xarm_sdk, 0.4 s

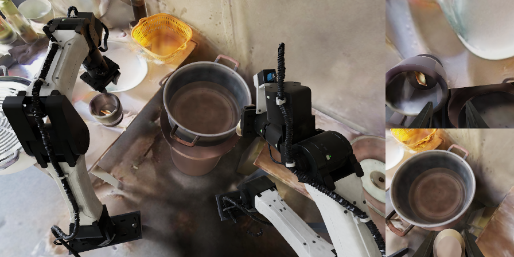R 202 -219 257, 72 -4 -69, -7 -100 -2, 33. L 437 167 131, 10 -2 -100, 67 -74 8, 41. Camera -28 4 727, 40 -13 -91, -20 -98 5
right.set_servo_cartesian([201.9, -219.5, 256.8, -178.5, -46.4, -4.9])
right.set_gripper_position(302)
left.set_servo_cartesian([437.1, 166.7, 131.4, 175.4, -3.4, 42.7])
left.set_gripper_position(370)

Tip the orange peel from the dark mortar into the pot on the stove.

right.set_servo_cartesian([178.7, -241.2, 260.8, -180.5, -44.6, -4.5])
right.set_gripper_position(0)
left.set_servo_cartesian([421.7, 166.8, 127.2, 178.9, -1.1, 42.9])
left.set_gripper_position(364)
